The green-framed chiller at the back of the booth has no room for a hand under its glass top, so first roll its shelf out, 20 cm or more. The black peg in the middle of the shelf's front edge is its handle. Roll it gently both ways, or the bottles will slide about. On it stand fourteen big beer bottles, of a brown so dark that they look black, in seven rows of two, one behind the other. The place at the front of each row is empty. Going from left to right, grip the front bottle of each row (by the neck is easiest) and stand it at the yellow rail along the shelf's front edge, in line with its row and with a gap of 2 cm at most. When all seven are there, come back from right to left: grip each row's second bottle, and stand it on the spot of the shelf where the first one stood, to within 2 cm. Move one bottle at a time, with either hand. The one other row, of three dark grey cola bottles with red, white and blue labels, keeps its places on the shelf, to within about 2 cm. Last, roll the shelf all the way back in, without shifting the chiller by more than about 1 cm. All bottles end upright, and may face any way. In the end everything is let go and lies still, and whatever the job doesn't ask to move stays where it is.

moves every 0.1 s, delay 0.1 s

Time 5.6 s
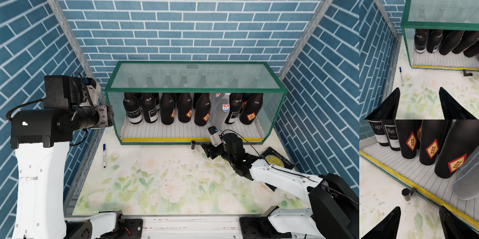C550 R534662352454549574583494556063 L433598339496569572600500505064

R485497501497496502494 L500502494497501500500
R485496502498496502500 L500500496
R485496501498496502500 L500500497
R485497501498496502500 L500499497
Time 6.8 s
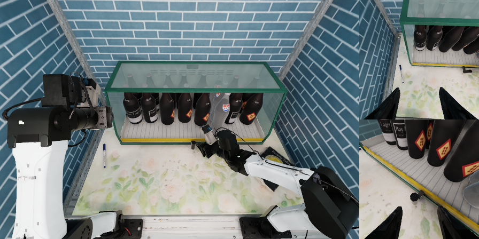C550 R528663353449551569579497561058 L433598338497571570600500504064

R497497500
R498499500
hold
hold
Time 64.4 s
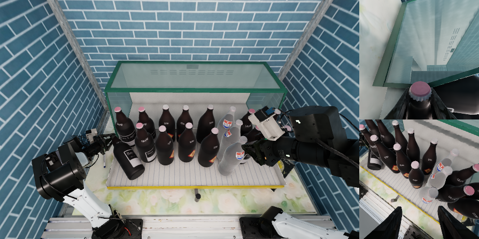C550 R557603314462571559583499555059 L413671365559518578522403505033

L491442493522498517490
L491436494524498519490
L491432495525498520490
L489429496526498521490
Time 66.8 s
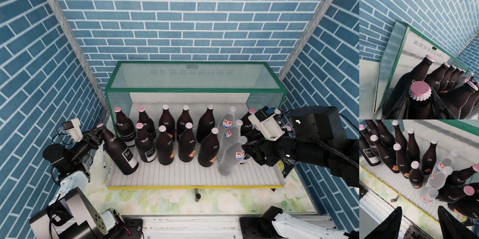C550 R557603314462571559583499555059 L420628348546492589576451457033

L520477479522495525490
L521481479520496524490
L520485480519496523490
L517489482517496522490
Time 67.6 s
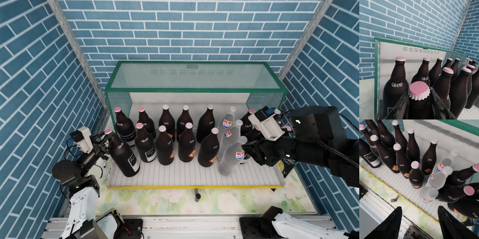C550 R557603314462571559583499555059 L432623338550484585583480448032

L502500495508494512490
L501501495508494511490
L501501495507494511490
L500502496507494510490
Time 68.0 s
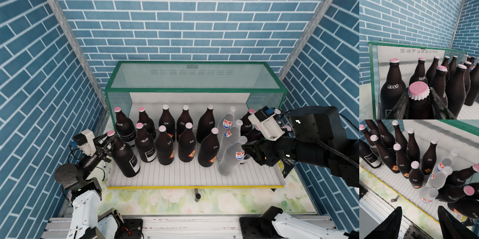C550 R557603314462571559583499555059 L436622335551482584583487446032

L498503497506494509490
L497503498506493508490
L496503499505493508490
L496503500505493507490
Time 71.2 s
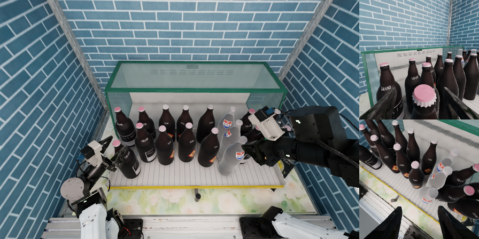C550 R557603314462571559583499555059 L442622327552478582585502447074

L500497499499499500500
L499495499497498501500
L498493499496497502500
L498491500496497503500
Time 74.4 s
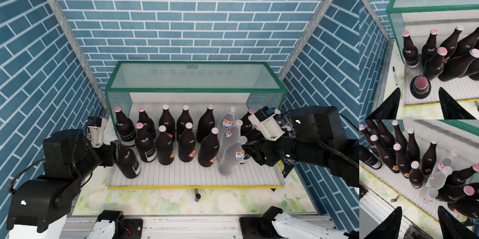C550 R557603314462571559583499555059 L441611319506556583600500492062

L501497502
L501497502
L501497502
L500498501
hold
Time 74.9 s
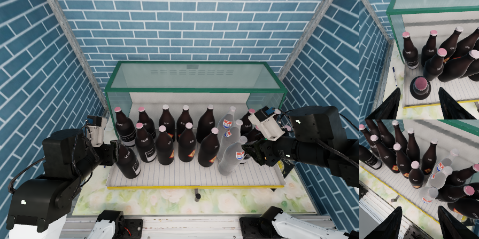C550 R557603314462571559583499555059 L441610320506555583600500492062

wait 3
L501509503497501500500
L501519505493501500500
L502533510487501501500
L502546513483501501500
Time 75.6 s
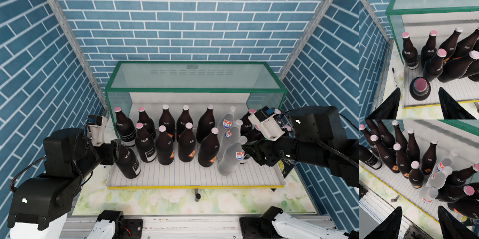C550 R557603314462571559583499555059 L441612321507557582600500492062

L502539509485501501500
L502534506487501501500
L502529504489501501500
L501524501492501501492
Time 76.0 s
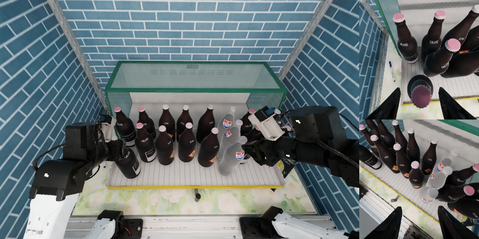C550 R557603314462571559583499555059 L441622325506569573600500492062

L501516499494500500492
L501507498498501500460
L501503498499501500460
L501502498499501500464
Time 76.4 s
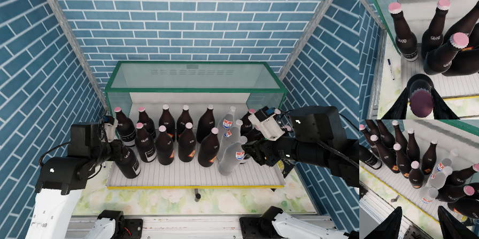C550 R557603314462571559583499555059 L442624326506570571600499492034

L500504498498500501470
L500483501507500500470
L500462503516500499470
L500464503515500499490
L500465503515500499490
L500465503515500499490
L500465503515500499490
L500465503515500499490
L500465503515500499490
L500465504514500499490
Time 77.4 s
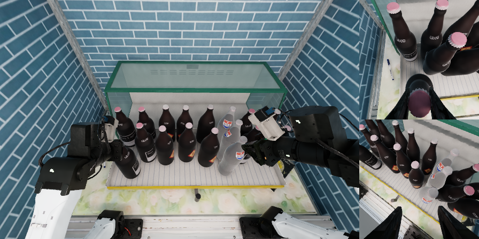C550 R557603314462571559583499555059 L442624325507571571600499491031

L500466507514500499490
L500467511515500499490
L501468515516500499490
L498464517516499499490
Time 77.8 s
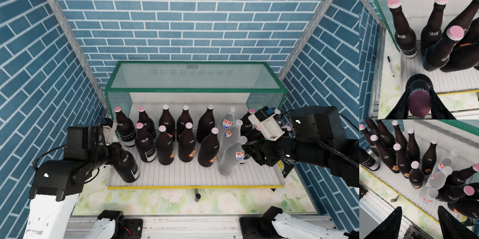C550 R557603314462571559583499555059 L442623322507572569600499491031

L495461517515497499490
L488465515513494500490
L484474514510492500490
L486484514507493500490
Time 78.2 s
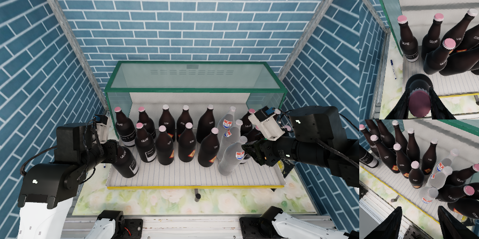C550 R557603314462571559583499555059 L439615321504566575600499495031

L487492513505494500490
L488493513505494500490
L488492514506494500490
L489490516507495501490
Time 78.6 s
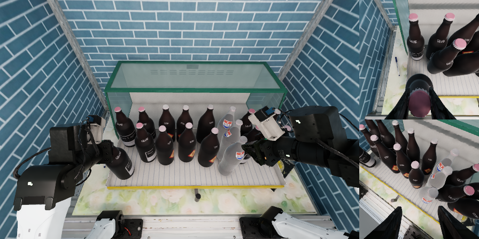C550 R557603314462571559583499555059 L435617320499569572600500502031

L491488518508496501490
L492489518508496500490
L491491517508496501490
L490493517508496501490
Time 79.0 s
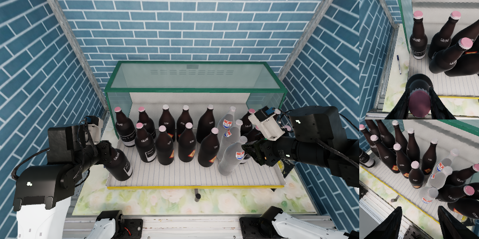C550 R557603314462571559583499555059 L434617319497569572600499505031

L492493517508497501490
L494493517508498501490
L497493517508499501490
L497493517508499501490
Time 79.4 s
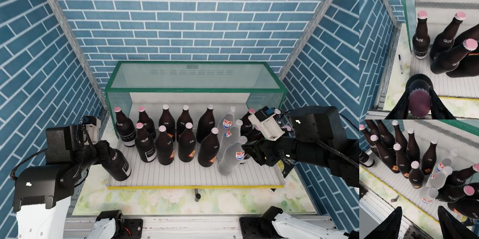C550 R557603314462571559583499555059 L433617319495569572600500507031

L497492518508499501490
L497490517508499501490
L497487517509499501490
L497485517510499501490
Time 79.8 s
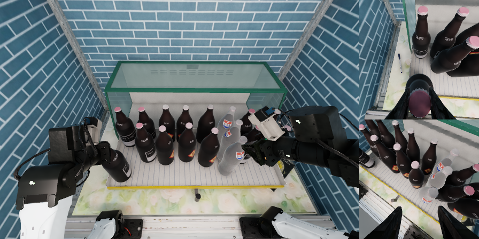C550 R557603314462571559583499555059 L432619319495570571600500507031

L497484516510499501490
L498484516510500501490
L498483515510500500490
L499483515510500500490
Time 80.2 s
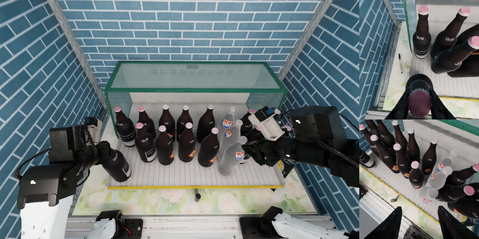C550 R557603314462571559583499555059 L432619320495570571600500508031

L500483515510500501490
L501483515510501501490
L500484515510500500490
L501486510511501501490
L503489504512501501490
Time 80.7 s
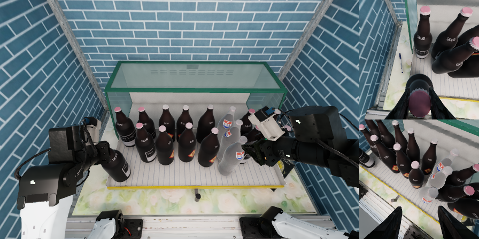C550 R557603314462571559583499555059 L432619320494570571600500508031

L503493503511502501490
L503494502509501500490
L501498512503501500490
L499503521498501499490
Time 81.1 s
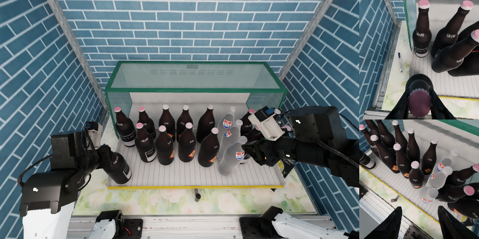C550 R557603314462571559583499555059 L432622318495570571600500507031

L499507524494501499490
L499508524493501499490
L499512507494500499490
L499517491494499499490
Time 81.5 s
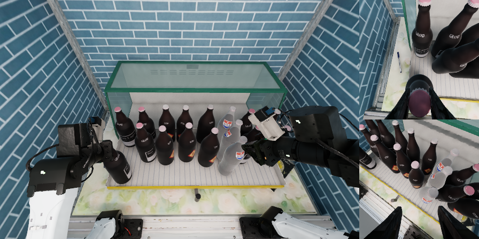C550 R557603314462571559583499555059 L432624324495573568600500507031

L500526475491500499490
L501534463487500498490
L503538462483500498490
L504537468482501498490
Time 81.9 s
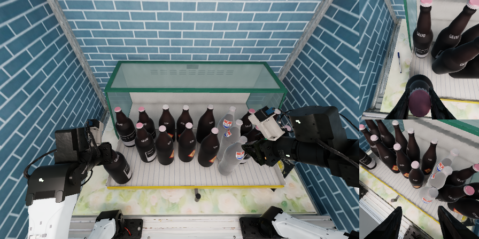C550 R557603314462571559583499555059 L432624320495570571600499509031

L504537473481501498490
L503536476480501498490
L503536476480501498490
L503536476480501498490
L503536476480501498490
L503536476480501499490
L502536476481501499490
L501521485488501499530
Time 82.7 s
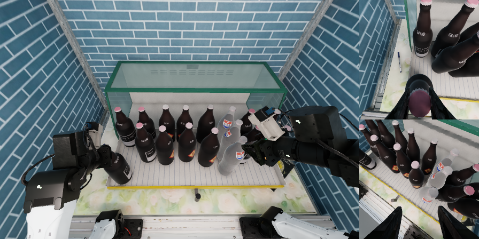C550 R557603314462571559583499555059 L432624319495569572600499508031

L501504492496501500530
L501490494500500500526
L501477494503500501500
L512466500506504501500
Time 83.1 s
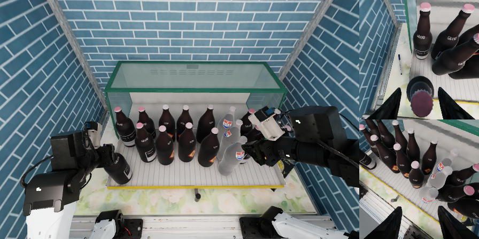C550 R557603314462571559583499555059 L431620320495565576600499508060

L521463508507508500500
L530480515502511499500
L532496519497511499500
L533508520494511499500
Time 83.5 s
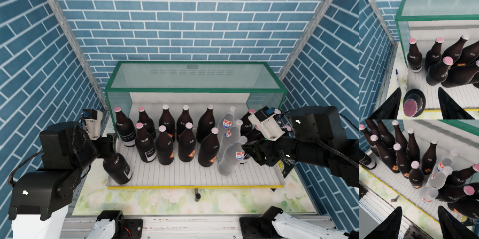C550 R557603314462571559583499555059 L441606326505553585600500494060

L523510513494507500500
L521506511495506500500
L520505510496506500500
L521504509496507500500
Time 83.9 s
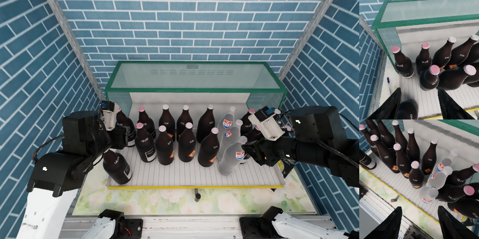C550 R557603314462571559583499555059 L450607334515553584598500483060

L518506507495506500500
L515506504494506500500
L513507502494505500500
L510511499493505501500
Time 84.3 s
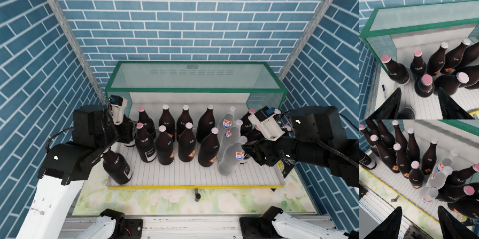C550 R557603314462571559583499555059 L454606339519551584598500478060

L510515497492505501500
L508517496491504502500
L508520496490504502500
L508522496489504502500
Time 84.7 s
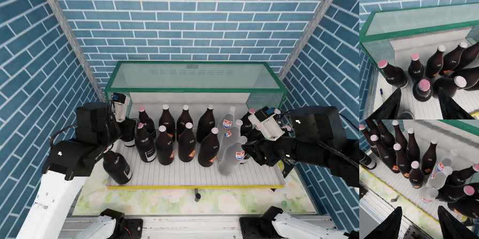C550 R557603314462571559583499555059 L456605340521550584597500476060

L507522496489503502500
L506521494489503502500
L504519492490502502500
L502518491490502502500
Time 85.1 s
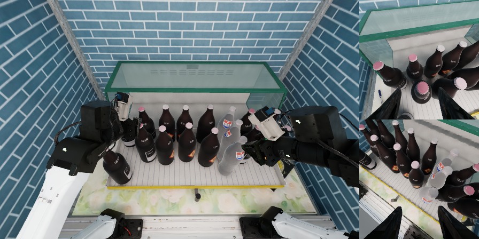C550 R557603314462571559583499555059 L457606342522551583597500474060

L502518490490502502500
L502518490490502502500
L502518490490502502500
L501517490490501502500
L501515490491501502500
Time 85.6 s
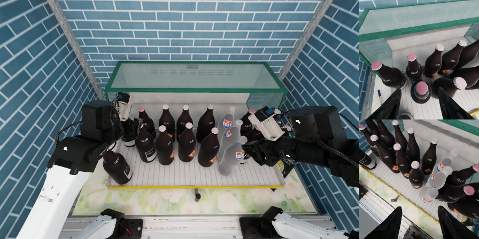C550 R557603314462571559583499555059 L458608342523552582596500473060

L499512491493500502500
L499508493495500501500
L498505496
L499502498
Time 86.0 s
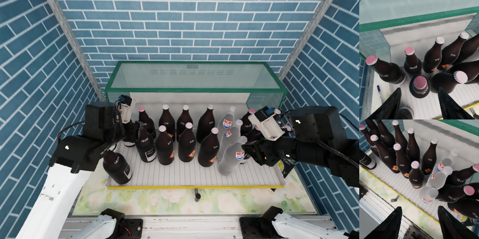C550 R557603314462571559583499555059 L458611340523558578596500472060

hold
hold
hold
hold
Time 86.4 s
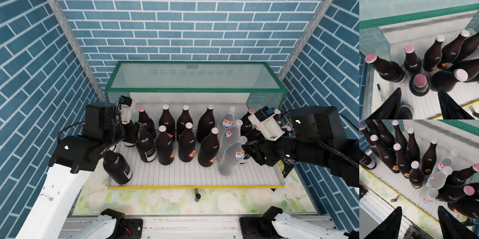C550 R557603314462571559583499555059 L458611339523559578596500472060

L501507504498500501500
L502515507495500502500
L504528513491500503500
L505539516487500504500
L504532511490500503500
L503530508491500503500
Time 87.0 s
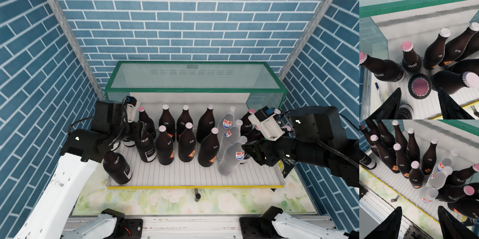C550 R557603314462571559583499555059 L459618344521566572596500472060

L502527505492500502500
L502521504494500502494
L501517502495500502494
L500509500498500501460
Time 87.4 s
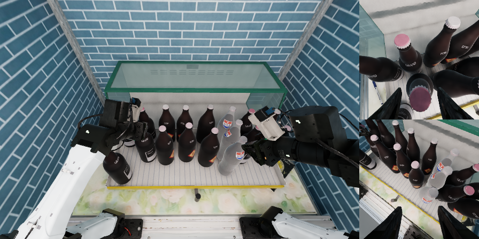C550 R557603314462571559583499555059 L460624346520571568596500472055

L500505499499500501460
L500505499499500501464
L500505499499500501471
L497482502507499498471
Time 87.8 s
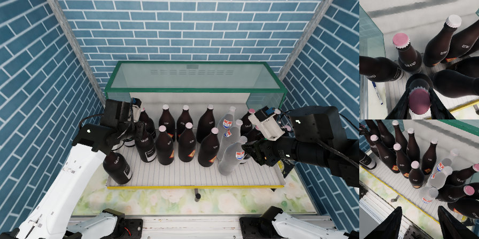C550 R557603314462571559583499555059 L460624346520571568596500472031

L494460506515497496471
L494461506515497496490
L495462505515498496490
L496462505515498496490
L496462505515498496490
L496462505515498497490
L496462505515498497490
L497463505514499497490
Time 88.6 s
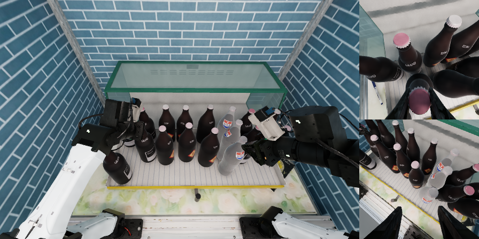C550 R557603314462571559583499555059 L460624346520571568596499472031

L498463506514499497490
L500464509515499497490
L503464512515500496490
L505461513516500496490
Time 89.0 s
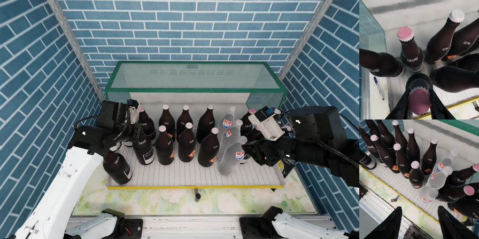C550 R557603314462571559583499555059 L458623343519572566596499474031

L505458512516501496490
L506459507515501496490
L506463501514502496490
L506469493512503497490
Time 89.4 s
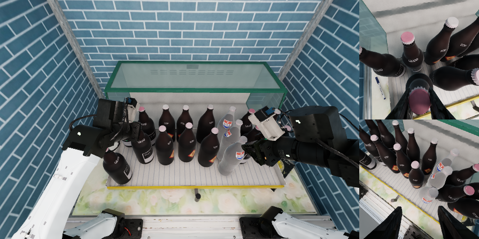C550 R557603314462571559583499555059 L458618341519570569596499474031

L505475487511503497490
L507479483509504497490
L508483482509505497490
L508486493508504497490
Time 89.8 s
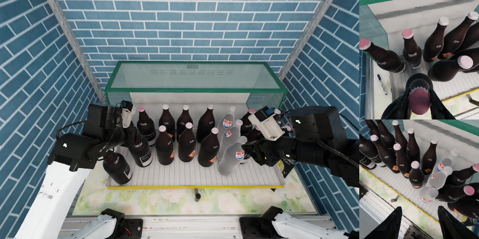C550 R557603314462571559583499555059 L457615333521569570596500472031

L509491498508504497490
L510495502507504498490
L511496504507504498490
L511495509507503497490
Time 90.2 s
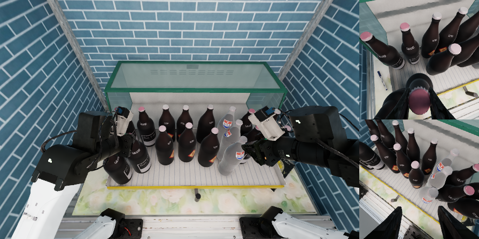C550 R557603314462571559583499555059 L456614325523569569595500469031

L510496511507503497490
L510497513507502497490
L511498513507503497490
L511497512507503497490
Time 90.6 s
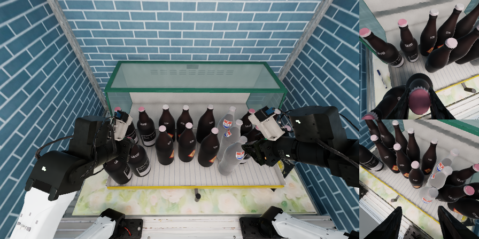C550 R557603314462571559583499555059 L456615322524569569595500468031

L511496514507503497490
L511498514507503497490
L512499515507503497490
L512499517507503498490
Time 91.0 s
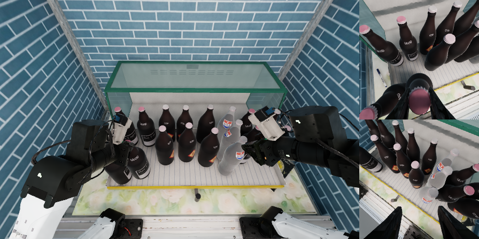C550 R557603314462571559583499555059 L456615319524569569594500467031

L512497520507502497490
L512495522507502497490
L511494523507502497490
L511494523507502497490
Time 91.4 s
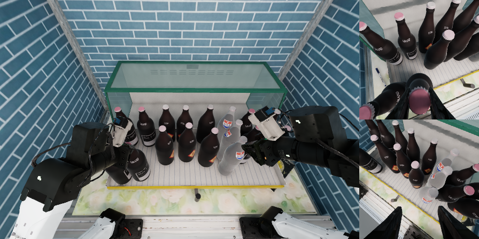C550 R557603314462571559583499555059 L456616318525569568594500466031

L511494523508502497490
L511493523508501497490
L510489522509501497490
L509484521510501497490
L508480519511500496490
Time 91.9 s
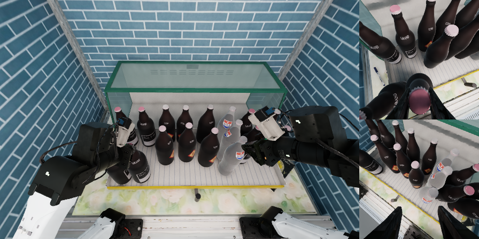C550 R557603314462571559583499555059 L457620320524571566594500465031

L506480517511500496490
L505481515510500496490
L505482514510500497490
L504483513509500497490
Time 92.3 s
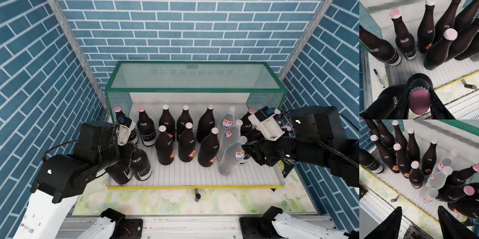C550 R557603314462571559583499555059 L457619320525570567594500465031

L504483513509500497490
L504489504508501497490
L504495494507503497490
L506504500502502499490
L507510507497502501490
L508513515493501503490
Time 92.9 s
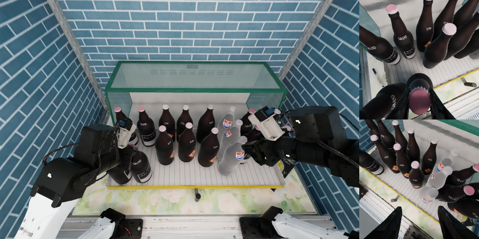C550 R557603314462571559583499555059 L458621319526572564593500463031

L508516520491500504490
L502513506494500502490
L495518491495499502490
L489527476492499503490
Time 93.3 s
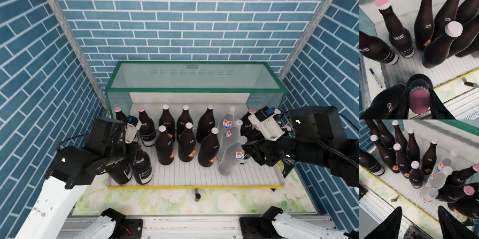C550 R557603314462571559583499555059 L460623323525575561593499463031

L485535466488500504490
L487537467486500505490
L489536473484500506490
L491535478483500506490
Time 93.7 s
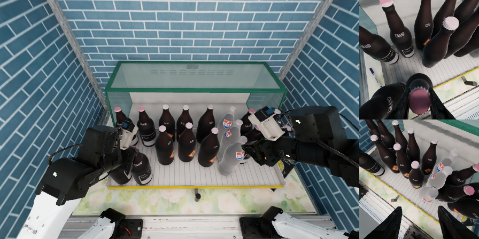C550 R557603314462571559583499555059 L458624318527572564593499463031

L492535480483500507490
L491535480483500507490
L491535481483500507490
L491535481483500507490
L492535481483500507490
L492534481483500507490
L495519489490500504531
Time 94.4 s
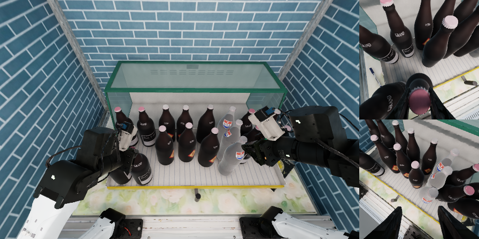C550 R557603314462571559583499555059 L458624318527571565593499463031

L498503496498500501531
L498491497501500499526
L498480495503500499500
L505469499504501498500
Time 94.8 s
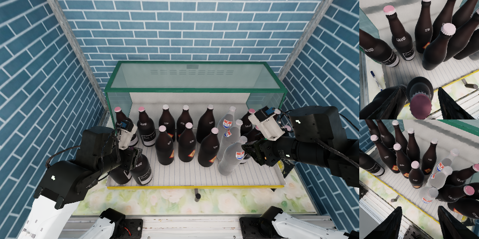C550 R557603314462571559583499555059 L458620320528566569593500463060

L512461503506503497500
L522475511502505498500
L528493516497506500500
L530505518493506502500
